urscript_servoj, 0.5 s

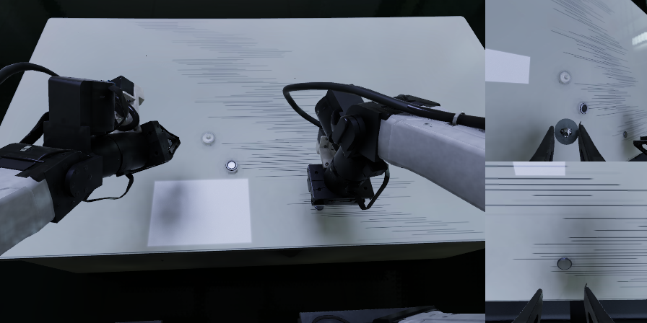R joints 11 91 54 -55 1 12, 244 -182 50, -2 -1 -100, 0 -100 1, 39. L joints -11 78 43 -14 17 -27, 339 112 120, 57 -41 -71, 0 -87 50, 23. Camera 64 0 561, 47 -4 -88, -5 -100 3
servoj([0.1984, 1.5845, 0.9396, -0.9555, 0.0119, 0.2027]) # right
rq_move(145) # right
servoj([-0.1978, 1.3633, 0.7497, -0.2380, 0.3018, -0.4732]) # left
rq_move(192) # left

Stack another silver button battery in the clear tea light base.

servoj([0.1879, 1.6523, 0.8816, -0.8242, 0.0100, 0.1930]) # right
rq_move(144) # right
rq_move(206) # left
